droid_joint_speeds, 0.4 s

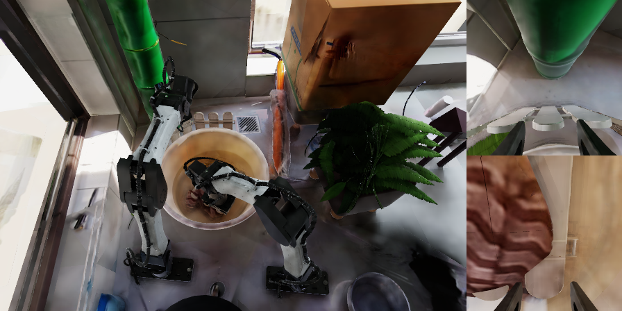R joints 54 111 78 -59 6 78, 218 48 50, 6 -8 -99, -41 -91 4, 46. L joints -5 109 105 -57 -26 -38, 466 254 220, 47 40 -79, 64 -77 -1, 49. Camera -149 -14 961, 54 4 -84, 9 -100 1

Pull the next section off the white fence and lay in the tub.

[-0.03, -0.05, 0.48, -0.53, 0.06, -0.06, 0.47, 0.00, 0.00, 0.00, 0.00, -0.01, 0.00, 0.47]
